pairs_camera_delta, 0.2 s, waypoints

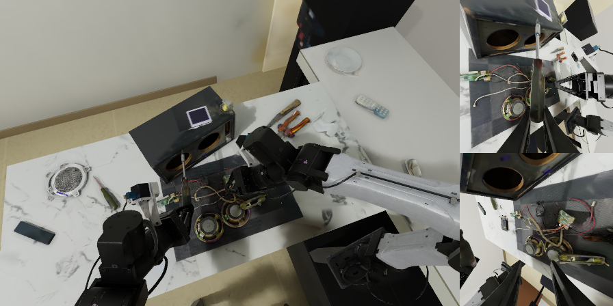R 14 92 601, -61 36 71, 76 1 65, 45. L -102 135 529, 39 -36 85, 79 -35 -51, 20. Camera 720, 0 -41 -91

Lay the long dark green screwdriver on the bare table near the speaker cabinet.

R: position x=+24 y=-21 z=+5 rotation rx=+10.1 ry=-4.3 rz=-6.9 grip=+1 | L: position x=-28 y=+50 z=+18 rotation rx=-9.0 ry=-9.6 rz=-4.4 grip=-20
